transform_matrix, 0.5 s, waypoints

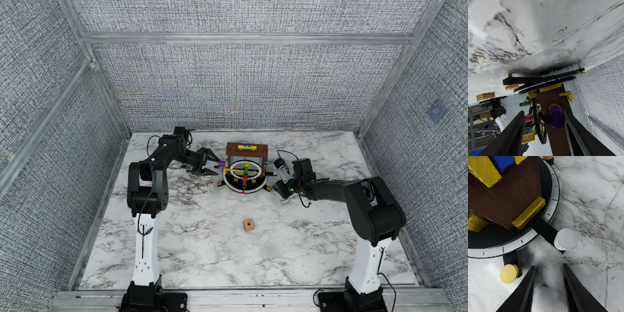R 433 -128 14, 51 42 -75, 59 -81 -4, 39. L 476 128 80, 2 -83 -56, 97 -13 23, 57. Camera -119 60 885, 63 0 -78, -1 -100 0
right matrix: 0.624 0.588 0.515 0.433 0.418 -0.807 0.417 -0.128 0.661 -0.045 -0.749 0.014; gripper: 0.039
left matrix: 0.261 0.965 0.023 0.476 0.544 -0.127 -0.830 0.128 -0.798 0.228 -0.558 0.080; gripper: 0.057

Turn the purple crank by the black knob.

right matrix: 0.711 0.576 0.403 0.376 0.434 -0.811 0.392 -0.165 0.553 -0.104 -0.827 0.016; gripper: 0.040
left matrix: 0.261 0.965 0.023 0.476 0.544 -0.127 -0.830 0.128 -0.798 0.229 -0.558 0.080; gripper: 0.056
